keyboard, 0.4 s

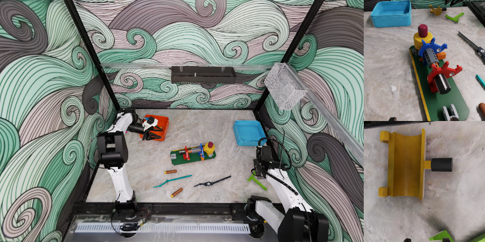R 454 812 334, 42 85 31, 5 32 -95, 27. L -119 692 492, 93 36 -4, -6 3 -100, 46. Camera 887, 0 76 65, 100 -1 0

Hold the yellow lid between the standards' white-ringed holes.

R> d5 f7 s7 i1 e2 x1 L> x1
